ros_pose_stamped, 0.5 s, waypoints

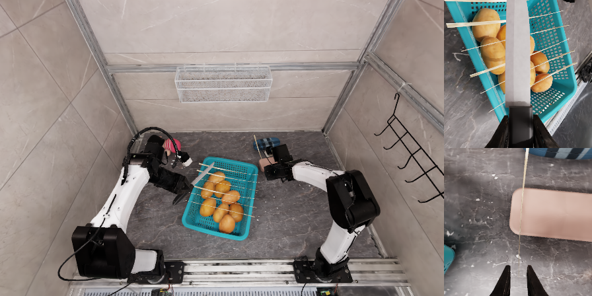R 411 -172 65, 50 14 -85, 27 -96 0, 18. L 250 193 205, 11 -59 -80, -52 -72 46, 23. Camera -133 54 883, 65 1 -76, 0 -100 -1
right_pose: {position: {x: 0.4112, y: -0.1723, z: 0.0654}, orientation: {x: -0.953, y: -0.130, z: -0.269, w: 0.036}}
right_gripper: {position: 0.0182}
left_pose: {position: {x: 0.2496, y: 0.1925, z: 0.2050}, orientation: {x: 0.916, y: -0.243, z: 0.136, w: 0.288}}
left_gripper: {position: 0.0235}

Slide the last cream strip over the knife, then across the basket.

right_pose: {position: {x: 0.4205, y: -0.1727, z: 0.0341}, orientation: {x: -0.951, y: -0.114, z: -0.285, w: 0.031}}
right_gripper: {position: 0.0185}
left_pose: {position: {x: 0.2496, y: 0.1926, z: 0.2050}, orientation: {x: 0.916, y: -0.244, z: 0.137, w: 0.288}}
left_gripper: {position: 0.0000}
